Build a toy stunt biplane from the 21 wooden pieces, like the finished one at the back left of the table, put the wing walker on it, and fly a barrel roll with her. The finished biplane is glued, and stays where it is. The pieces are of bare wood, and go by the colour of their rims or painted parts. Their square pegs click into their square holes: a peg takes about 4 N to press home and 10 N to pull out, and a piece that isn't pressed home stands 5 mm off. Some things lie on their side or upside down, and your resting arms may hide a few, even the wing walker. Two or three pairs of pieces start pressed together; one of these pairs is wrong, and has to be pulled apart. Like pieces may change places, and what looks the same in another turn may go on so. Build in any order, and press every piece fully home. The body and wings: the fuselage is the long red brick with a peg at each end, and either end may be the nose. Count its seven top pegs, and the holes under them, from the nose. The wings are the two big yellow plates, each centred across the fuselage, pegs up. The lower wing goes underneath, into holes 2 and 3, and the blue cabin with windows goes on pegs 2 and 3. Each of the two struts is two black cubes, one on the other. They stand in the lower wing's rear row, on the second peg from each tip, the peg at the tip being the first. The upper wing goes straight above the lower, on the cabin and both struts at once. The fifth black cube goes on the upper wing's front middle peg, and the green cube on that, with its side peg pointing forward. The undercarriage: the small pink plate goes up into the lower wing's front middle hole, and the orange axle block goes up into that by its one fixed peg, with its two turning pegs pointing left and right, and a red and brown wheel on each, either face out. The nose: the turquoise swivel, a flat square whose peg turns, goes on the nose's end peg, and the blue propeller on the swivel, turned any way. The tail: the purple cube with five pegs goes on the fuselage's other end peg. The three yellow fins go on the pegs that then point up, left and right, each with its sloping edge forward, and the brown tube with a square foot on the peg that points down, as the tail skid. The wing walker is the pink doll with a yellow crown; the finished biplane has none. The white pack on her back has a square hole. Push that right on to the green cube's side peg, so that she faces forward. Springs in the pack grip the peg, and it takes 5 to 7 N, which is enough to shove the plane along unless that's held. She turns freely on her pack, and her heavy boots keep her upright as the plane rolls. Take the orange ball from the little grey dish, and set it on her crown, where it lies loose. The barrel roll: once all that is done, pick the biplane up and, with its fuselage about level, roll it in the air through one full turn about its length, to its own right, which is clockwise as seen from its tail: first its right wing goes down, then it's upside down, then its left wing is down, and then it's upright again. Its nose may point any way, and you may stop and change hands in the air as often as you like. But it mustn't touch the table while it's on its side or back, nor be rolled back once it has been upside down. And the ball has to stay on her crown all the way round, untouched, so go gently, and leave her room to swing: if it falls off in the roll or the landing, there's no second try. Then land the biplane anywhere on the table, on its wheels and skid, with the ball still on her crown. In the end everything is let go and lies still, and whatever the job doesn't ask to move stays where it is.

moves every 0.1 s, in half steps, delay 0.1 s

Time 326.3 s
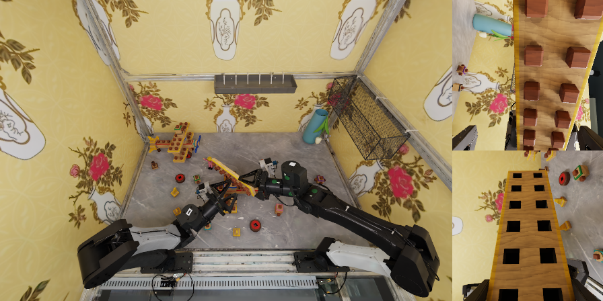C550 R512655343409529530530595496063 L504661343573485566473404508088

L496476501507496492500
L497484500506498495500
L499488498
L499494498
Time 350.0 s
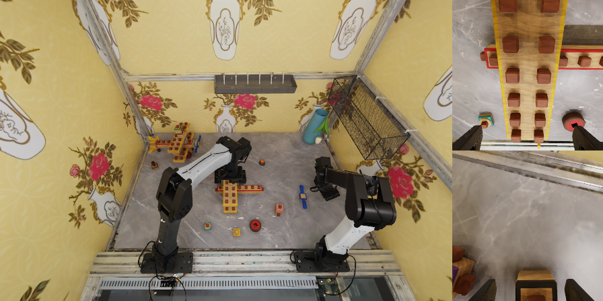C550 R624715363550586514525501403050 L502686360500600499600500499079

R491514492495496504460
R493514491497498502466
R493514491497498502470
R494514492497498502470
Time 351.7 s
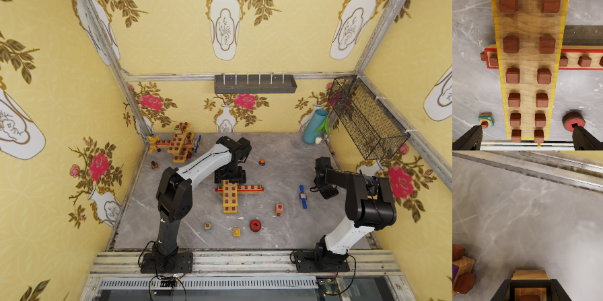C550 R624715363549586514526501403030 L500686361500600499600500501079

R499422483487498503490 L433480563509480505500
R502430486490498500490 L452480548509486505500
R477444503490490500490 L457476542509490505500
R455456518487482500490 L456480538508490507500
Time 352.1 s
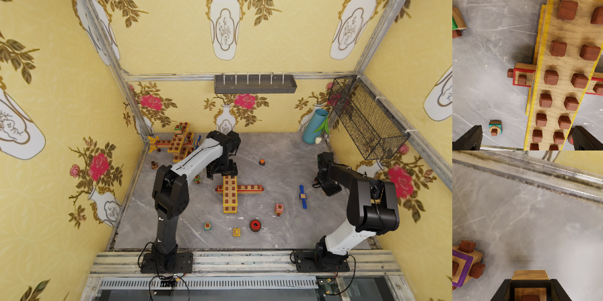C550 R623707362549587512527498404030 L492684369498600502599502511079

R443456535488476501490 L453480537508488507500
R436456548493474501490 L445480541508486507500
R436466545493476501490 L441480539508486507500
R432470543493476501490 L443480537508486507500
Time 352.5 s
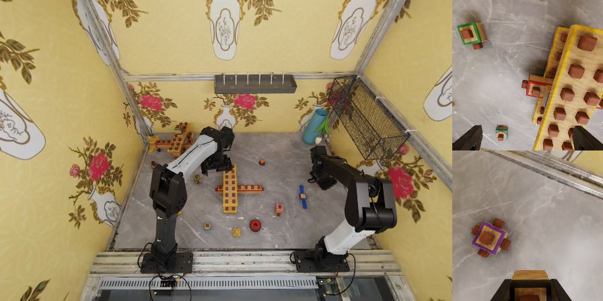C550 R614701369546587516540495408030 L484682374495600506598503519079

R428470544494476499490 L442478536508486507500
R427468543497476500490 L440476537509486508500
R425468541499476498490 L439476536509488508500
R424468537500476500490 L438476531507488509500
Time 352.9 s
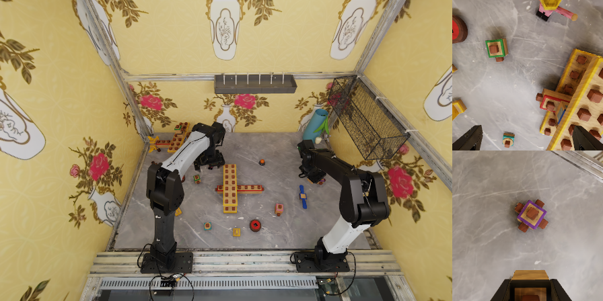C550 R601697377543588521552495415030 L475680380492599508596505527079

R422468536500476500490 L437478530507486509500
R420468535502476499490 L438476528507486509500
R418470532502478499490 L437478527507486509500
R417470527502478499490 L436476525507486509500
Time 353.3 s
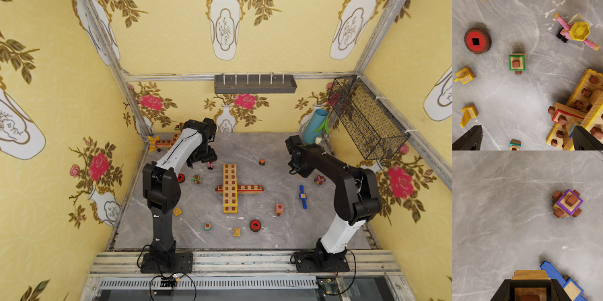C550 R588693383539587529564497423030 L466678384488599511593507535079

R419470526502478499490 L435478524506486508500
R418470522502478499490 L438478521506488508500
R417472517502478499490 L441478519506488508500
R414472514502478499490 L447480517506490508500
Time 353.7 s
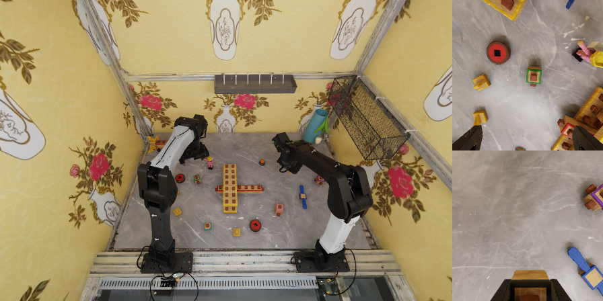C550 R574690387535587535573498432030 L456676387485598512590509543079

R413472510502478499490 L454480513506492508500
R412472508503478500490 L460480511505492506500
R413472505503478500490 L463480511505494506500
R413474503503478500490 L467480510505494506500
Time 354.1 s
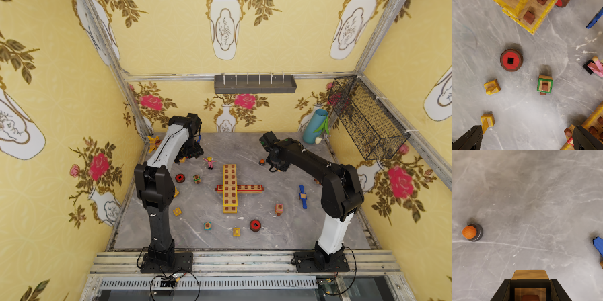C550 R562688388530587540580500440030 L451675388482598512588510547079

R412474498502478499490 L469482509505494506500
R412474495500478500490 L471484508505496506500
R410476489500478500490 L478486507504496505500
R412476485501480502490 L482488506
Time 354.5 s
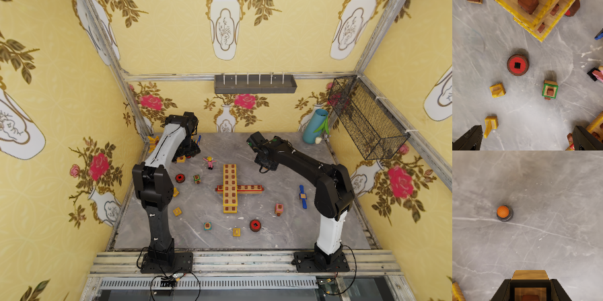C550 R547685388524586545587501451030 L447674389480597512586511550079

R414478481503480500490 L488488504
R414478479503478500490 L491488505
R414478479503478500490 L491488505
R413476477503478500490 L491488505
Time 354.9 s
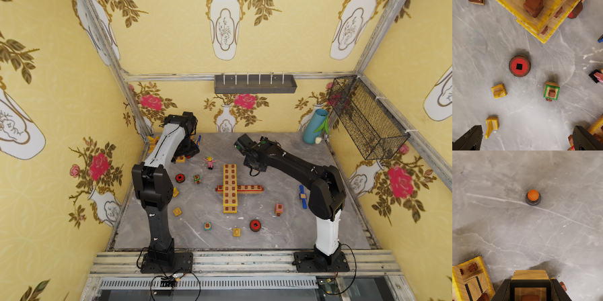C550 R533682385517586548592503462030 L447674389480597512586512550079

R415478473503478500490 L492490503
R417480469500478500490 L494492502
R419482465500478500490 L497496500
R417482463502478499490
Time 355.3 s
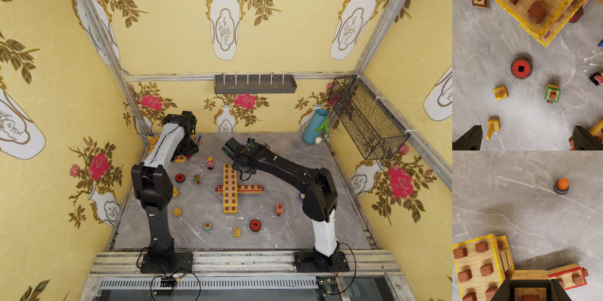C550 R517680380509585551597504475030 L446673389479597513585512551079

R419484459502478499490
R421486458502478499490
R448488473502484499490
R458502479499484496490
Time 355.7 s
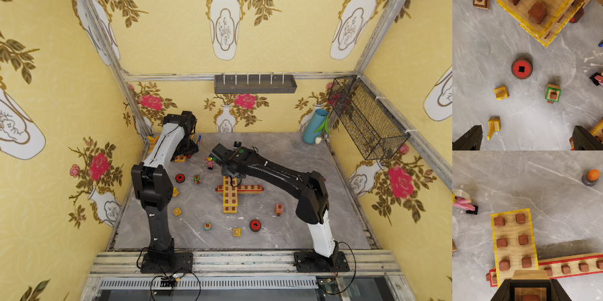C550 R506679374503585552599505486030 L446673389478597513585512551079

R463510486499484493490
R460516488499482493490
R459514487499482493490
R469504489502486496490
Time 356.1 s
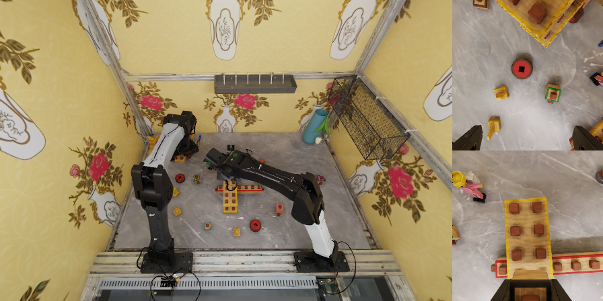C550 R500682371502586551600500495030 L446673389478597513585512551079

R478502497503492500490
R486502501
R490508503
R491514502
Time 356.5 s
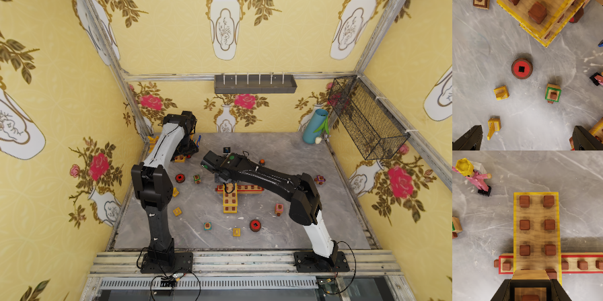C550 R499683370501586551600499498030 L446673389478597513585512551079

R493516501
R491512502
R491508502
R491500502
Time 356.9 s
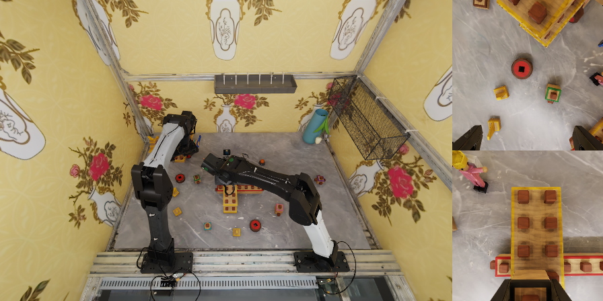C550 R499687370502586551600498498030 L446673389478597513585512551079

R490494503
R491494502
R493494501
R493494501
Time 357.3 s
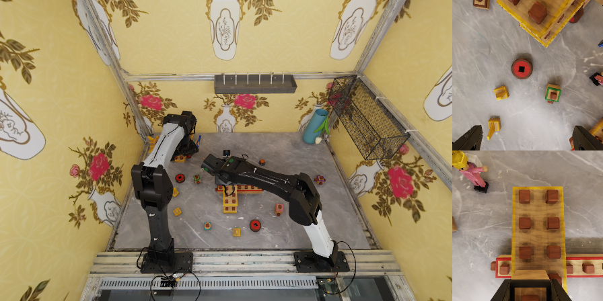C550 R499688370501586551600499498030 L446673389478597513585512551079

R494494499
R496494498
R496494498
R497496500
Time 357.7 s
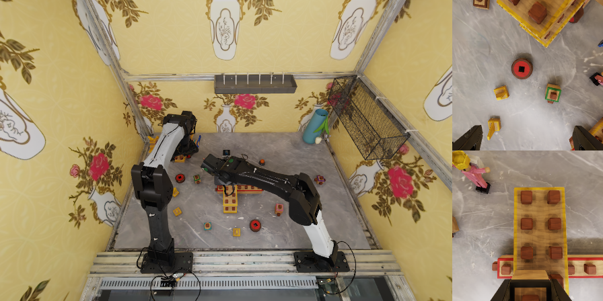C550 R498687370501586551600500499030 L446673389478597513585512551079

R498496501
R500496503
R500496503
R501496502
R501496502
R501496502
R501496502
R501496502
R501496502
R498498501
R497498502
R497498502
R497498502
R497498502
R497500502
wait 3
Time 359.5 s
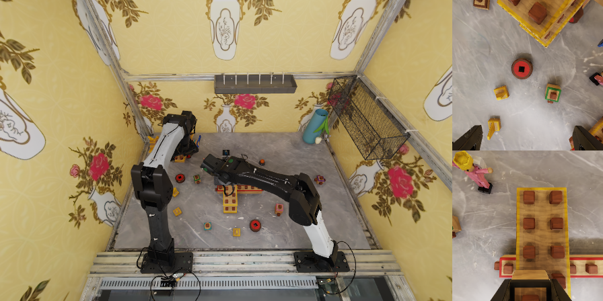C550 R497687370500586552600500499030 L446672389478597513585512551079

R498504501
R500506500
R500506500
R500508500
R501510502
R501510502
R502512499
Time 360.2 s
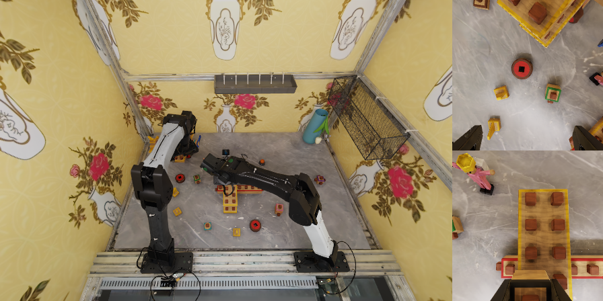C550 R497687371500585552600501499030 L446672389478597513585512551079

R504512499
R504514499
R506514498
R506516498
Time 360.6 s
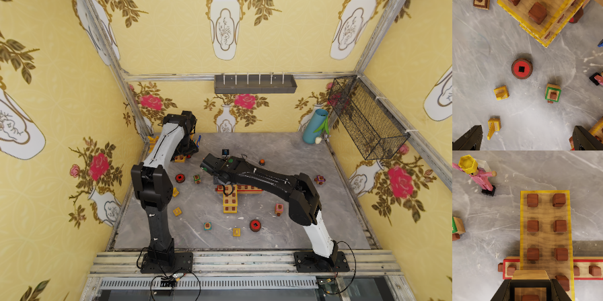C550 R496687371499585553600502499030 L446672389478597513585512551079

R508516497
R508516497
R509516495
R508516497
R508514497
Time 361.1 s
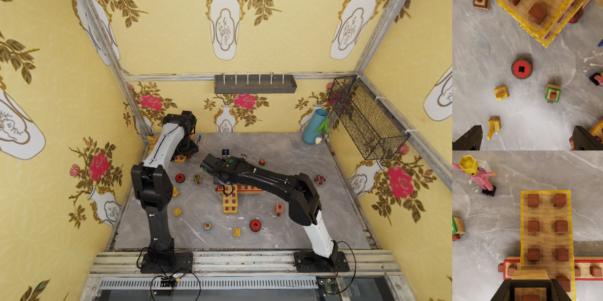C550 R497687371499585552600502499030 L446672389478597513585512551079

R504508499
R504504499
R503504498
R503504498
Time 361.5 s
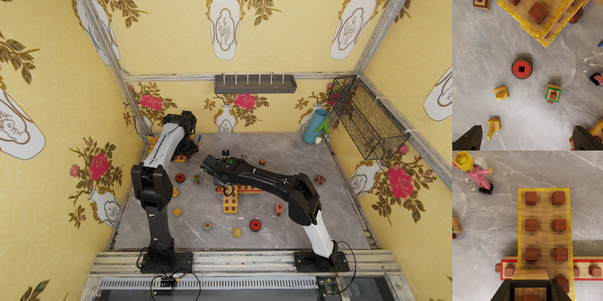C550 R497688371500585553600501499030 L446672389478597513585512551079

R503504498
R503504498
R503504498
R503504498
R503504498
R503504498
R503504498
R506504498
R509504498
R508504497
R505504496
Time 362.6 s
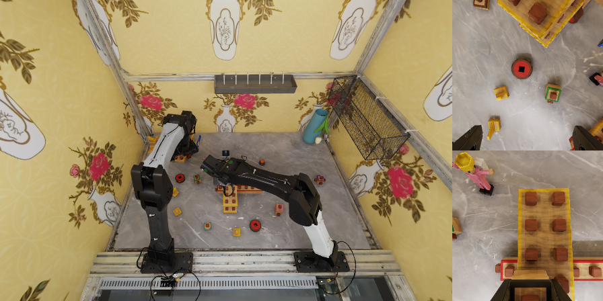C550 R497688371500585553600501499030 L446672389478597513585512551079

R505504496
R505504496
R505504496
R505504496
R505504496
R505504496
R505504496
R503502498
R503502498
R503502498
R503502498
R503502498
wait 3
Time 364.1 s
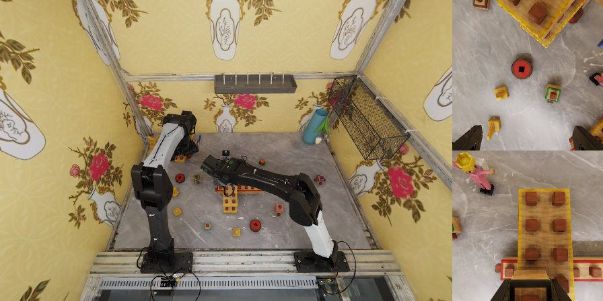C550 R497688371499585553600501499030 L446672389478597513585512551079

hold
hold
R494492502
R494492502
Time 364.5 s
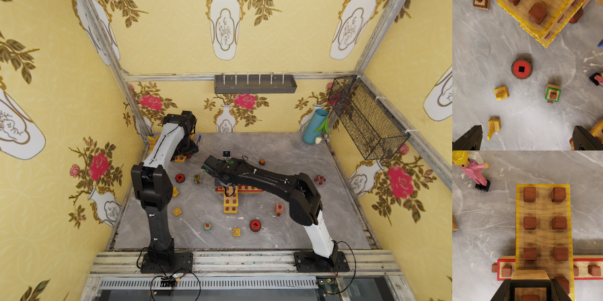C550 R498689370500586551600500499030 L446672389478597513585512551079

R503520490498500497490
R511546481491498492490
R517564474486498488490
R528576465479496483490
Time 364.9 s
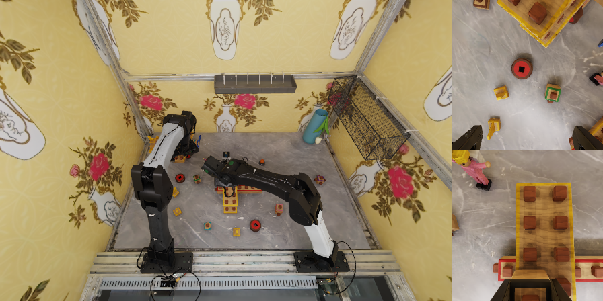C550 R497690370499586552600501499030 L446672389478597513585512551079

R537588456471496477490
R534586456471496477490
R532584457471496477490
R519546475484498487490
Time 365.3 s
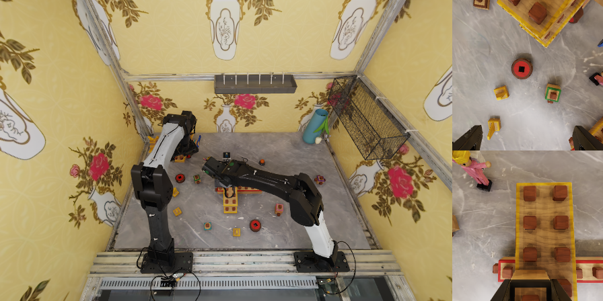C550 R498691370498585552600502500031 L446672389478597513585512551079

R506508495498500497490
R501494502503500500490
R498480507508500504490
R497484505505500503490
R498486504
R498486504
R498486504
R498486504
R498486504
R498486504
R498488504
R500488503
R500488503
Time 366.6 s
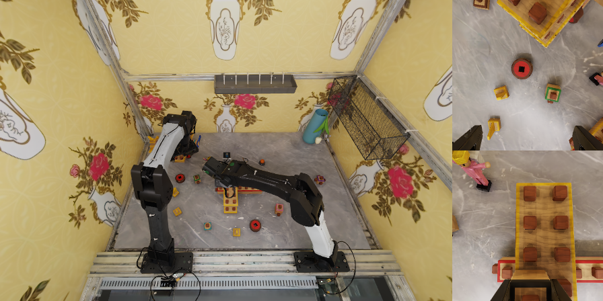C550 R498691370498585553600502500031 L446672389478597513585512551079

R500490503
R500490503
R498490504
R497490502
R497490502
R498490504
R500490503
R500490503
R498494501500500500517
R500498500500500500517 L500502500
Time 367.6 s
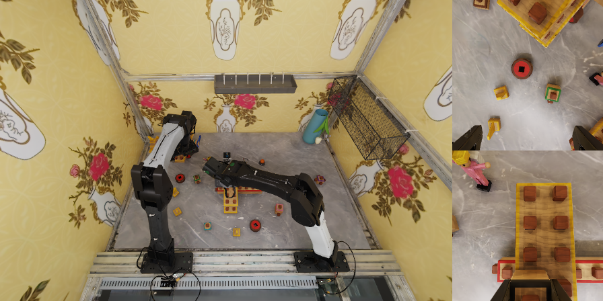C550 R498691370498585553600502500031 L446672389478597513585512551079

R500498500500500500516
R495498504
R492482496
R490466487502502506500
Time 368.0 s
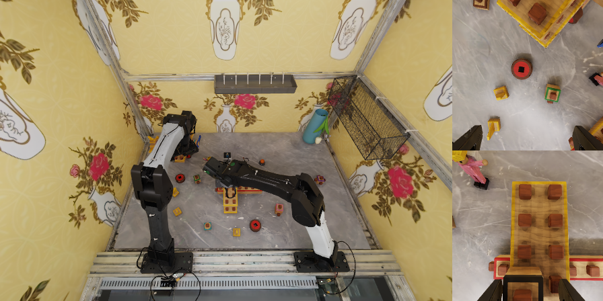C550 R499690369500585552600500501046 L446672389479597514585512551079

R504446489503506508500
R516432495505510509500
R540438512503514508500
R556450529502518506500
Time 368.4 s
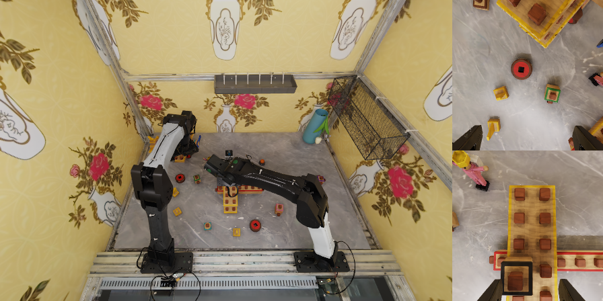C550 R502681367499585553600501500047 L446672389479597514585512551079

R569466539501522504500
R551484536500518503500
R549486530501516504500
R552486527501516504500
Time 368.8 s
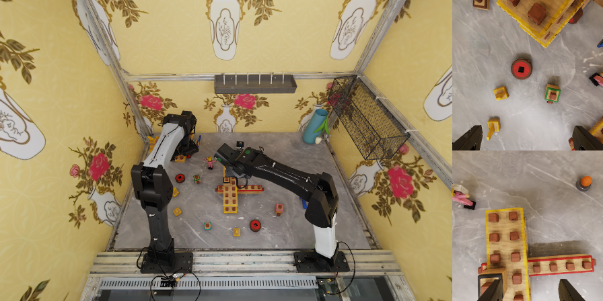C550 R512676373503585553600502491047 L446673389479597514585512551079

R563480532501518504500
R549486527501514504500
R553488525501514504500
R555490521500514503500
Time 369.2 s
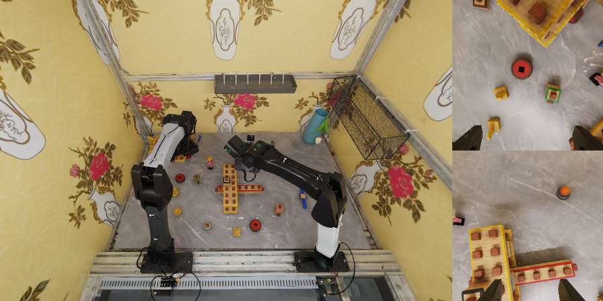C550 R522670378506584554598504482047 L446673389478597513585512551079

R567486524500516503500
R550492522500514503500
R555492518501514504500
R557494514500514503500
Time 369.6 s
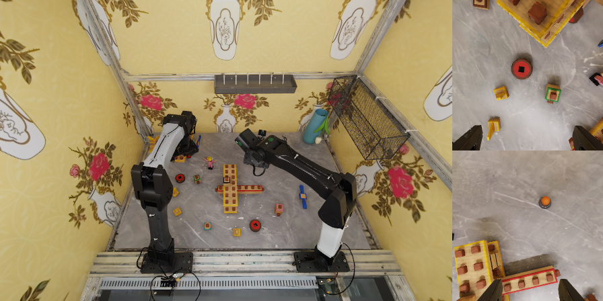C550 R532666380509583555597505476047 L446673389478597513585512551079

R568490515501516504500
R551492516501514504500
R553492512499514506500 L529500505501506502485
R556494509499514506500 L557500511504510502485
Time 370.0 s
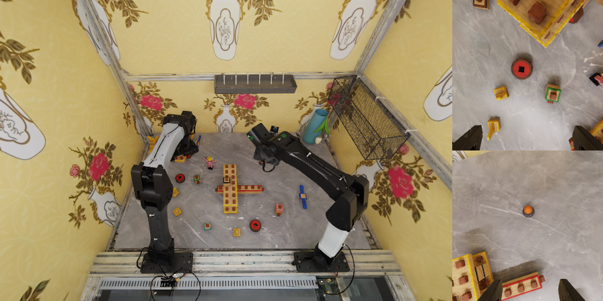C550 R544662382514582555594506467047 L446673389478597513585512551073

R569492509499516506500 L579500516504514502491
R552496508499512506500 L566500516504510502500
R549494504499512506500 L564508516504508505500
R551498503499512506500 L567522511501508507500
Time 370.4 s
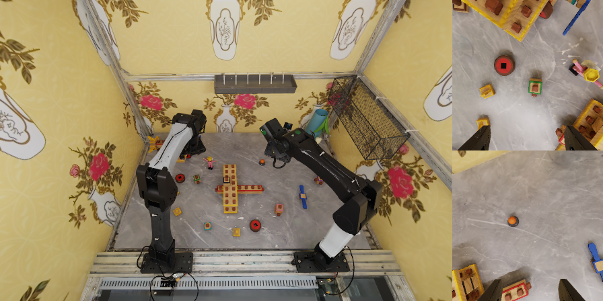C550 R555658383518581555591507460047 L458670390481596520590508543065

R564496500499516506500 L578524512501510507500
R551500503498512507500 L564522513501508507500
R548498500501512507500 L563520509502508506500
R550498496501512507500 L563520506503508508500
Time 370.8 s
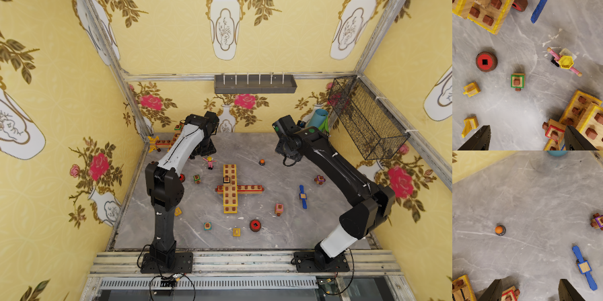C550 R565655382522581555588508453047 L468671390482596522592509538065

R562498492499516508500 L576520506505510506500
R547498498501512507500 L564520510505508506500
R546498494501512507500 L568522505505508506500
R548502490501512507500 L569522504507508505500
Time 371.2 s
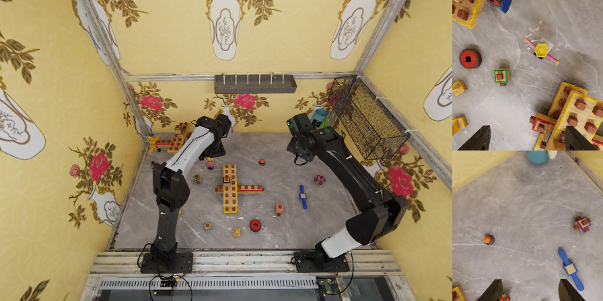C550 R577651379526580554583510446047 L480672388483595525595508531065

R560502486499516508500 L580522501508508507500
R545502492501512507500 L564522503507506505500
R526504497501508507500 L567524501507508505500
R513512500498504507500 L567526495507508505500
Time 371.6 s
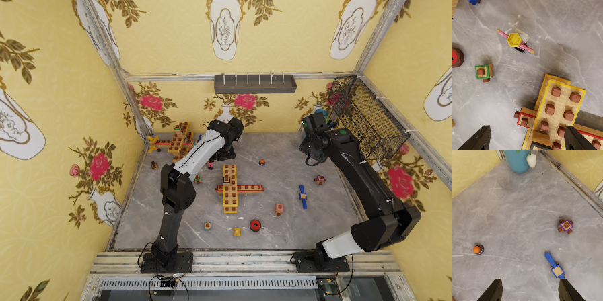C550 R587648376530579553578511439047 L492673386485595529597507525065

R516514500498506507500 L579528494507508505500
R511514504498504507500 L564526498507506505500
R511512501501504507500 L568528492507508505500
R510510503501504507500 L566528486507508505500
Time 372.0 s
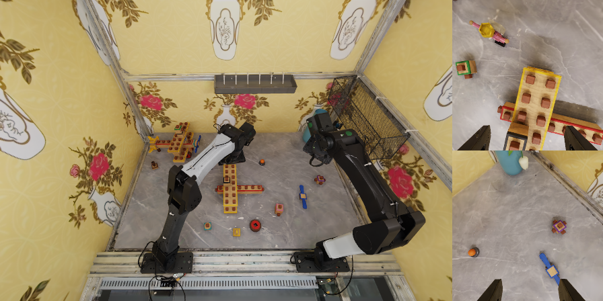C550 R590648374532579552577511437047 L501674383487594532598507520065

R514510502501506507500 L576530483508508504500
R508510507501504507500 L561530490507506505500
R508510507501504507500 L566532486507506502500
R510512503501504507500 L566532484508506504500
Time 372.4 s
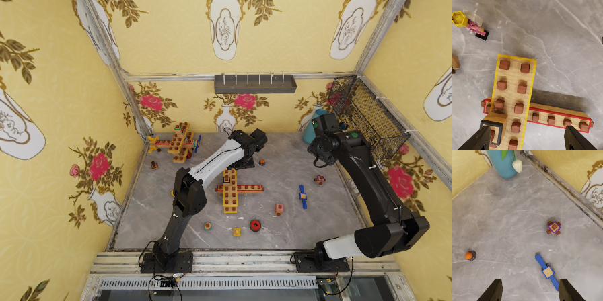C550 R594647372533579552575511435047 L511676379489593535599506514065

R514510502501506507500 L575532479510508503500
R508510504501504507500 L560532486508506504500
R499512511501502507500 L562536479507508502500
R492514516501500507500 L561538474507508502500
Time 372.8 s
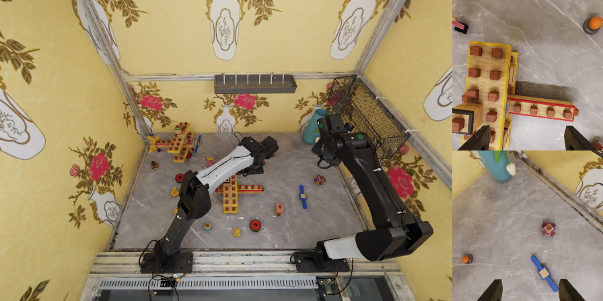C550 R597646370535579551573512432047 L522679373493592538600504508065

R491514517501498507500 L568544467508508504500
R491514517501498507500 L551546475505506506500
R491514517501500507500 L554554468505506506500
R491512517501500507500 L552556466505506506500
